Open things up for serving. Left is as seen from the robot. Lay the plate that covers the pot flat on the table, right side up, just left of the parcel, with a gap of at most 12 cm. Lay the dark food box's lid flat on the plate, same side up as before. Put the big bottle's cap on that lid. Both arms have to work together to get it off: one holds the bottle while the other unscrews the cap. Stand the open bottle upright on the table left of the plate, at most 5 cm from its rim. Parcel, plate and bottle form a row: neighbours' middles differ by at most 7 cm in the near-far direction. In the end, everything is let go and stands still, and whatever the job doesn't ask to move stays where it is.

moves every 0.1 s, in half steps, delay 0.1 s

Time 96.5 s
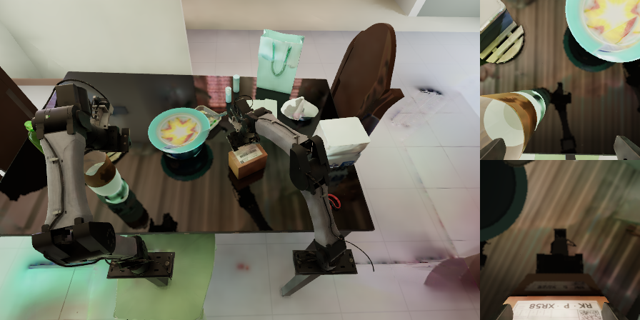C555 R503705414482592535588499548073 L406651369498588547600500506092

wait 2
R500502498
R503502497
R503502495
R504502493
R503504495
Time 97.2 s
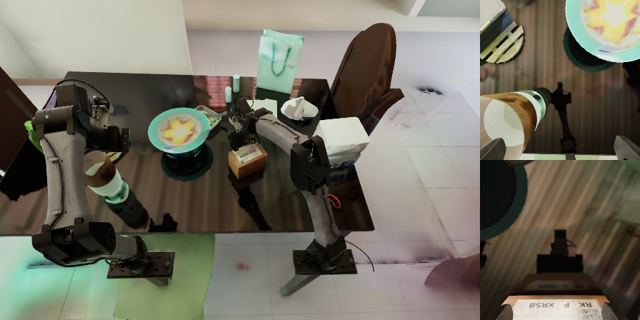C555 R503705414482592535588499548073 L406651369498588547600500506092

R503504495
R503506495
R503506495
R503506495
R503504495
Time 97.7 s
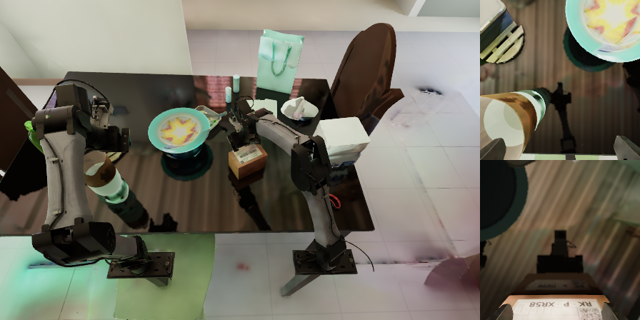C555 R503705413481591536588499548073 L406651369498588547600500506092

R503504497
R503504497
R503504495
R503504497
R503504497
R503504497
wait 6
R501502496
R503502495
R504502493
R504502493
R503502495
R501504496
R501504496
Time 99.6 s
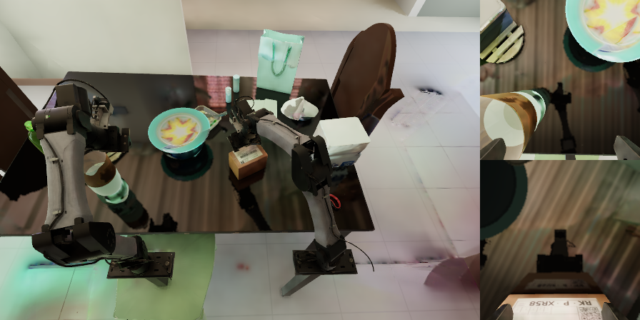C555 R503705413482592536588499548073 L406651369498588547600500506092

R501504496
hold
hold
hold
R501502496
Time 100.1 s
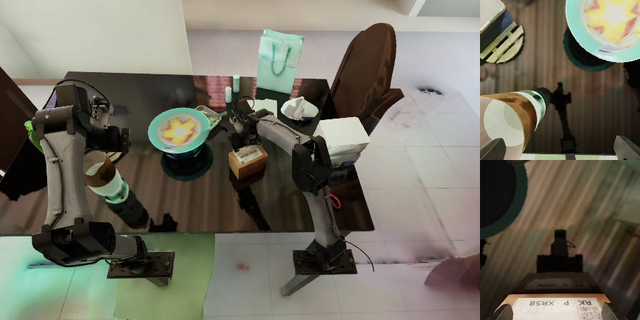C555 R503705413482592536588499548073 L406651369498588547600500506092

R501502496
R501502496
R501502496
hold
hold
hold
